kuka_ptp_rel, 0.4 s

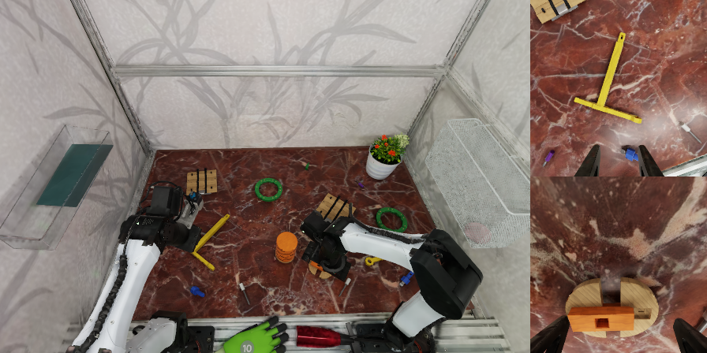R joints 41 94 53 -50 0 74, 194 -131 23, 0 -1 -100, -52 -85 0, 93. L joints -5 60 59 -64 6 14, 234 263 180, 40 -15 -90, -35 -94 0, 33. Camera -124 66 885, 63 -1 -78, -1 -100 1

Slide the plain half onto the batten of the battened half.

R: PTP_REL {A1 -0.30, A2 0.45, A3 -0.31, A4 0.75, A5 -0.01, A6 -0.30}
L: GRIP(33.7)
